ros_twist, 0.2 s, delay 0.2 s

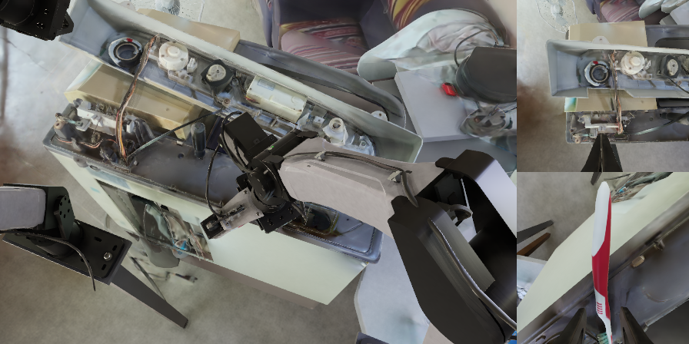R 179 12 28, 12 14 -98, 61 77 19, 33. L 259 363 260, 52 0 -85, 0 -100 0, 0. Camera -76 -77 705, 42 16 -89, 36 -93 0

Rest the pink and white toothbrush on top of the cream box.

right_twist: {linear: {x: 0.001, y: -0.002, z: 0.000}, angular: {x: -0.01, y: -0.02, z: 0.03}}
right_gripper: {position: 0.029}
left_twist: {linear: {x: 0.000, y: 0.000, z: 0.000}, angular: {x: 0.00, y: 0.00, z: 0.00}}
left_gripper: {position: 0.000}
